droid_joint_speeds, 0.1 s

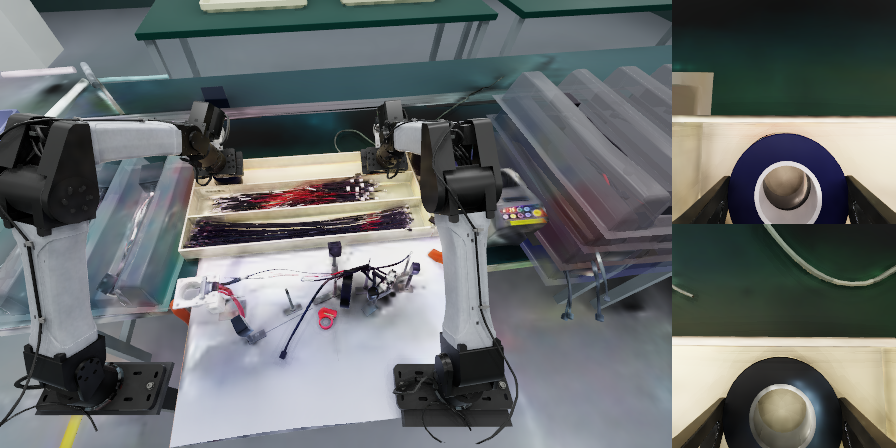R joints 8 138 104 -25 1 1, 576 -236 29, 52 5 -85, 10 -99 0, 80. L joints -15 129 94 -26 -10 -18, 531 204 53, 52 5 -85, 10 -99 0, 80. Camera -72 -104 626, 59 0 -81, 0 -100 0

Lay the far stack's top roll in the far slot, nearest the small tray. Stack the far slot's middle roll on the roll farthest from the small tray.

[0.00, -0.01, 0.00, -0.01, 0.00, 0.00, 0.27, 0.00, 0.01, 0.00, 0.01, 0.00, 0.00, 0.27]
